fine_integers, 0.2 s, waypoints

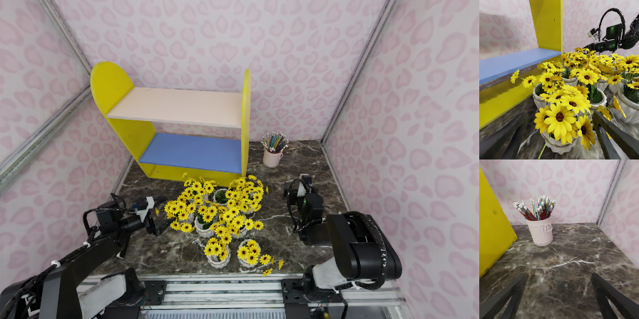R 374 -314 112, 97 -2 -25, -2 -100 -1, 94. L 253 215 142, 52 -84 -18, -85 -52 -2, 93. Camera -44 -56 799, 64 -1 -77, -1 -100 0
37426,-31408,11202,24792,-436,19217,9411,25276,21473,14194,17695,-10049,14838,9322

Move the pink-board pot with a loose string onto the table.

37434,-31399,11231,24784,-436,19231,9420,23299,23495,19194,18653,-8615,14588,9417
